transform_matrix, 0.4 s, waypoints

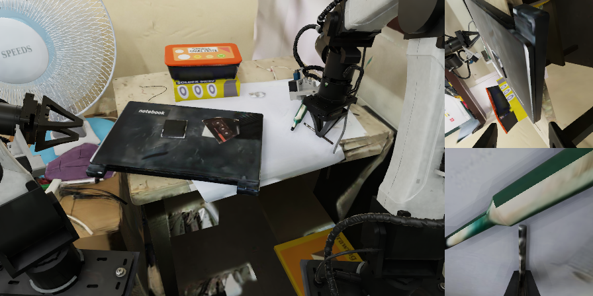R 349 -219 14, -4 0 -100, 58 -81 -3, 5. L 264 302 58, 31 -85 -42, 17 48 -86, 47. Camera -196 0 439, 74 1 -67, 3 -100 3
right matrix: 0.810 0.584 -0.042 0.349 0.585 -0.811 0.001 -0.219 -0.034 -0.025 -0.999 0.014; gripper: 0.005
left matrix: -0.935 0.167 0.314 0.264 -0.200 0.483 -0.852 0.302 -0.294 -0.859 -0.418 0.058; gripper: 0.047

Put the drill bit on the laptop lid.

right matrix: 0.807 0.591 -0.020 0.350 0.591 -0.807 -0.002 -0.220 -0.017 -0.011 -1.000 0.056; gripper: 0.002
left matrix: -0.935 0.167 0.313 0.264 -0.199 0.484 -0.852 0.302 -0.294 -0.859 -0.420 0.058
